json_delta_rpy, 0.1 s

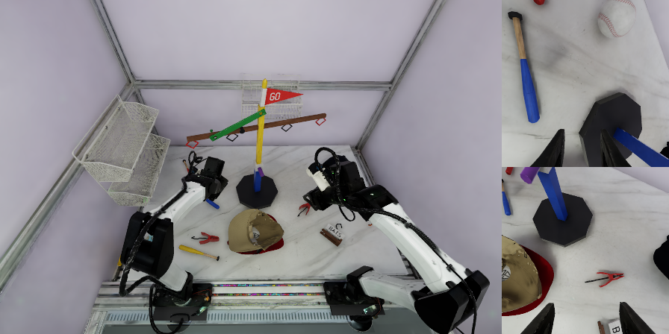R 282 -162 233, 55 34 -76, 54 -84 1, 61. L 385 201 127, 55 -4 -83, 65 -59 47, 35. Camera -130 74 885, 64 -2 -77, -1 -100 1

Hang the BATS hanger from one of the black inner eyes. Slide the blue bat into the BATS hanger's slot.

{"right": {"position": {"x": -5.0, "y": -7.9, "z": -7.3}, "rotation": {"roll": -1.0, "pitch": 2.2, "yaw": 1.0}, "grip": 0.73}, "left": {"position": {"x": 0.6, "y": 8.0, "z": -4.4}, "rotation": {"roll": 1.5, "pitch": 2.1, "yaw": 0.4}, "grip": 0.36}}
